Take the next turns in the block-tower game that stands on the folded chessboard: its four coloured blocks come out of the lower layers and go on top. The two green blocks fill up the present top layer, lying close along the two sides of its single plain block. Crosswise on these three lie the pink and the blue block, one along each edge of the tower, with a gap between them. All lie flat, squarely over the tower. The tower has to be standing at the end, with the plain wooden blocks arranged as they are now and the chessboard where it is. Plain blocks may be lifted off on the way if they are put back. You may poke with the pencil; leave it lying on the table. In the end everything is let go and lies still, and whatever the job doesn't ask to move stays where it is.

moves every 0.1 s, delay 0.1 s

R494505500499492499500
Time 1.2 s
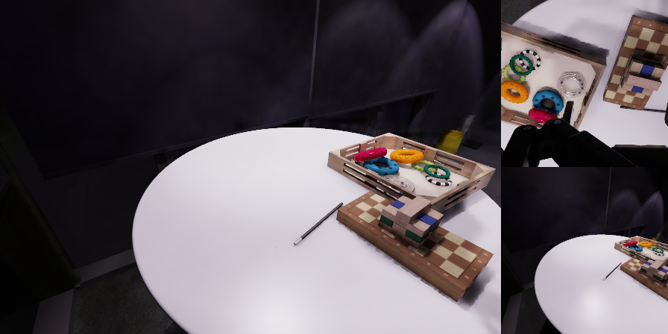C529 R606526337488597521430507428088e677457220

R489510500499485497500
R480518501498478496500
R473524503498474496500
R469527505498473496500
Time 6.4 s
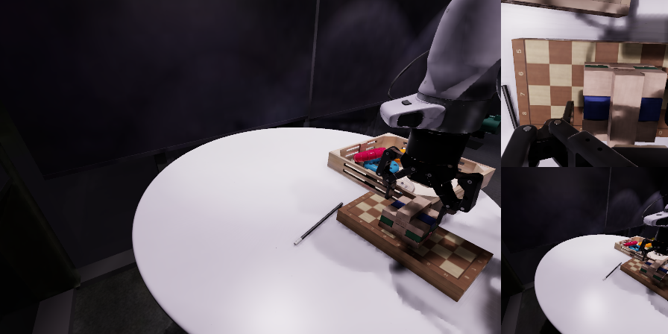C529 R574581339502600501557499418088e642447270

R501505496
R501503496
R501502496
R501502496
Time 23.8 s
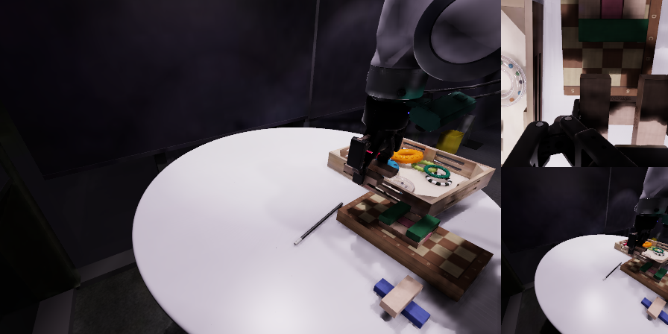C529 R559573359499600501416499445075e632451280

R478507532498500498490
R477511533498500498490
R475513536497500498490
R480511529497499497490
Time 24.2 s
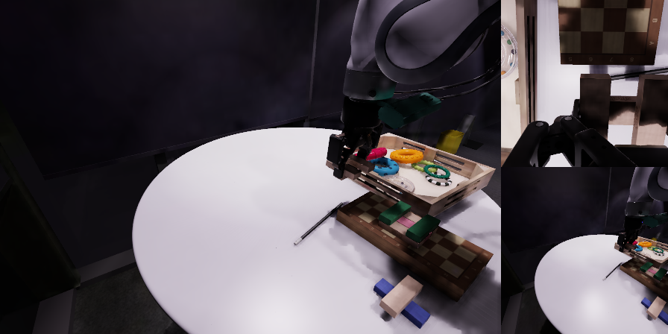C529 R553575368498600502416499446075e626456287

R481519527497499497490
R482526524498500498490
R482530523
R485525519
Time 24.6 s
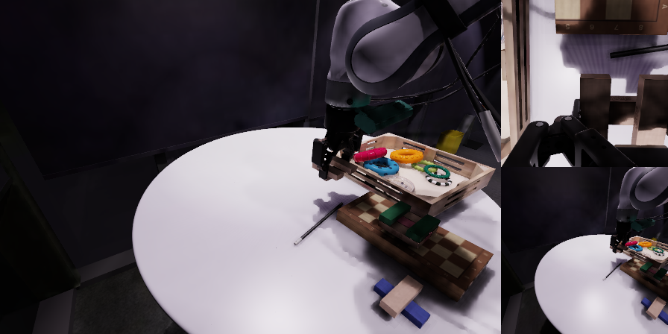C529 R548582376499600500416499445075e620463294

R489524514
R492521509
R494519506
R495516504
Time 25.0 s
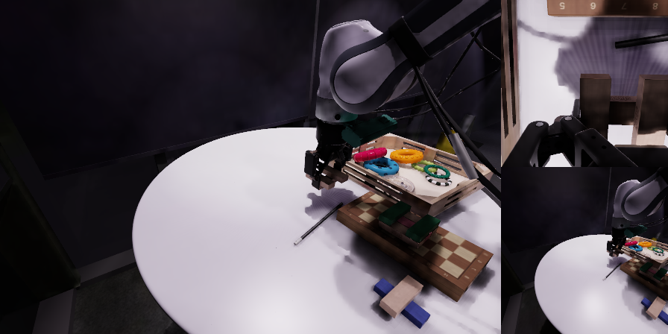C529 R546590379500600499416500446075e615469299

R496510504
R496507503
R496506503
R496506503
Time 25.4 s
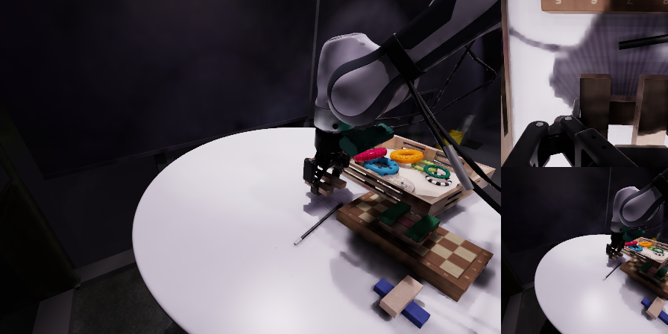C529 R545595380500600499416500446075e614471301

R497507503
R497508502
R497507502
R497504502
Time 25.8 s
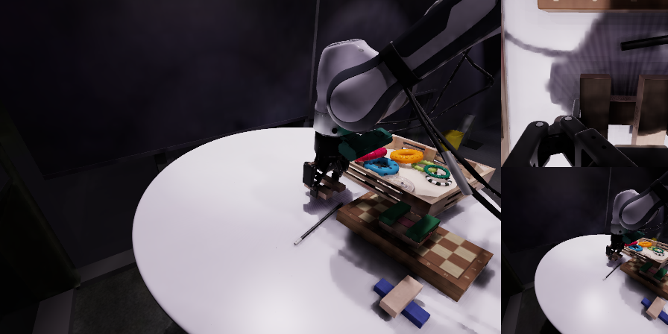C529 R545597380500600499416500446075e613472301

R497501502
R497500502
R497500502
R497500502
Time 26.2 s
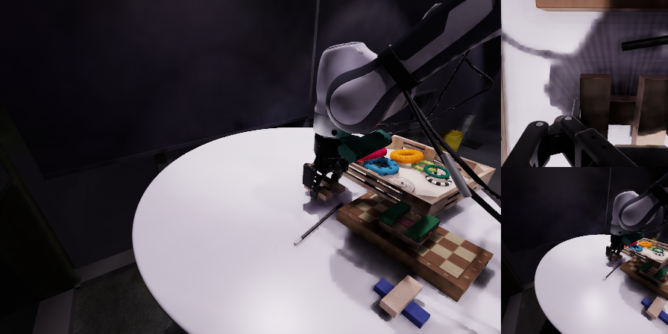C529 R545598380500600499416500446075e613472302

R497500501
hold
hold
hold
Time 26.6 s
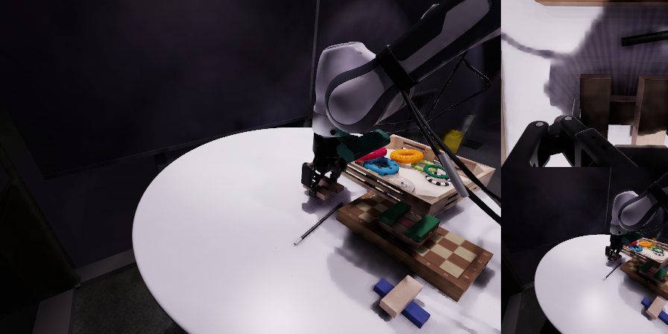C529 R545598380500600500416500446075e613473302

hold
hold
R500500499500500499514
R500500499500500499513
R501500499500500499513
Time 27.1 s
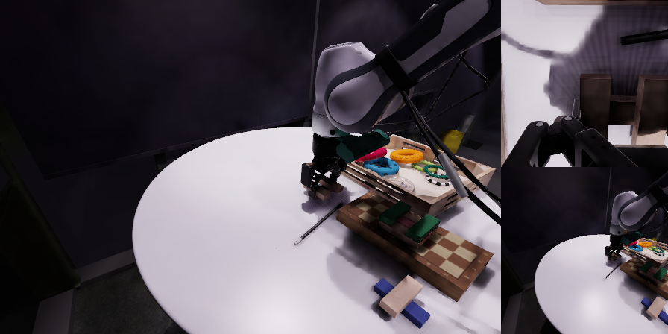C529 R544598380500600500416500445078e613473302

R502500500500500499506
R502499501
R502498501
R502499500
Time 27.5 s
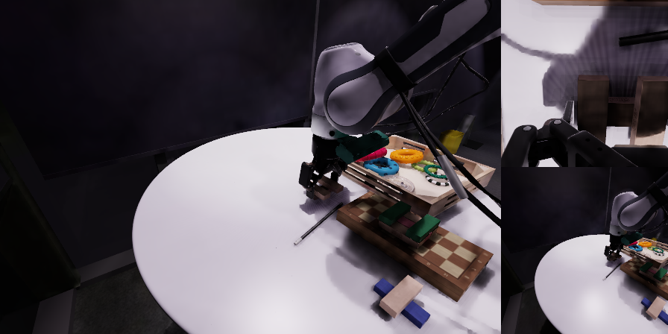C529 R544598380500600500416500445088e612473302

R502499500
R502499499
R501499499
hold
R501489499
R501479499
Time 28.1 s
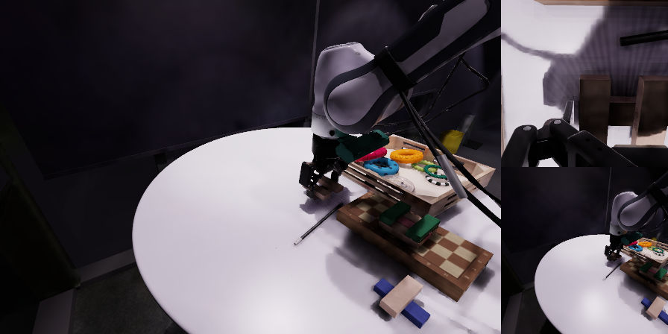C529 R544598380500600499416500445088e613473302

R505457494500492500500
R510438488500483500500
R519428475500476500500
R528427463500473500500
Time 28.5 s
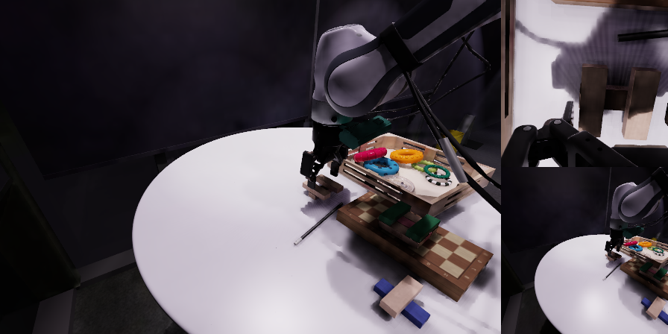C529 R544588380501600499421500438088e615469299

R534444454500475500500
R539460450500477500500
R540473450500479500500
R534484460501484500500
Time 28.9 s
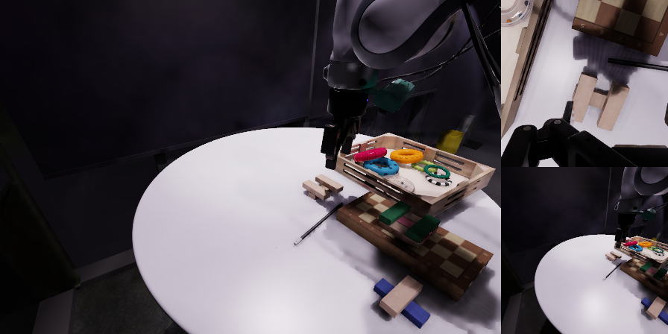C529 R550571371501600499438499422088e624458289

R534491460501484500500
R534495459502483500500
R535498456502482501500
R529498465503485502500
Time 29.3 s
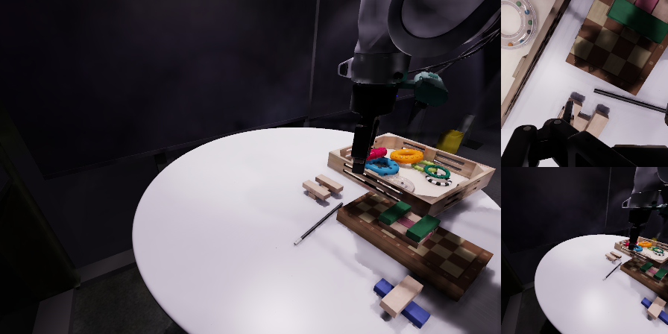C529 R558568360502600497451498413088e631452281

R529503466503485502500
R530508466504484503500
R532513463504482503500
R526512470504486503500
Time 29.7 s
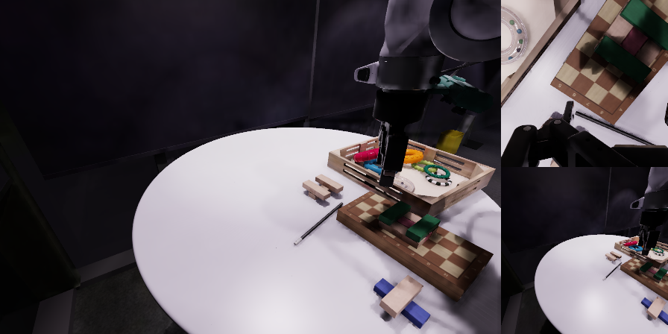C529 R565569350503600496464497407088e637449275

R523516474504486502500
R518518480504487502500
R516520484504487502500
R514520487504489502500
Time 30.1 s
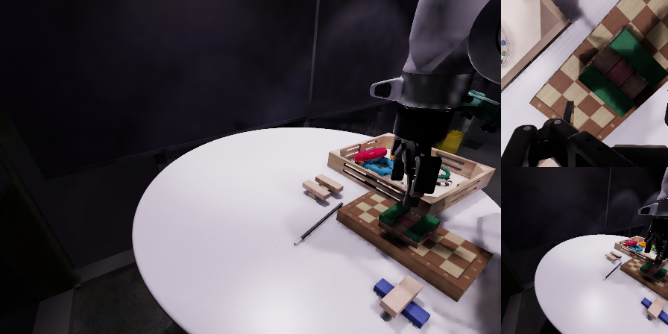C529 R570575342503600496476497403088e641447271

R512516490504490503500
R509513492504491503500
R508509493504493502500
R506505496504495502500
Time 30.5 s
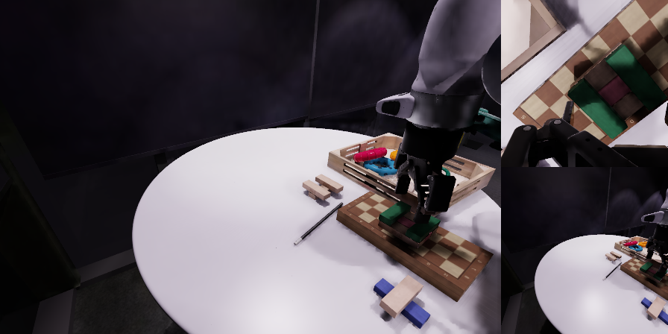C529 R573580339503600496484497401088e641447271

R504505498504492502500
R503506499504488503500
R502508500503486503500
R502509500503485502500
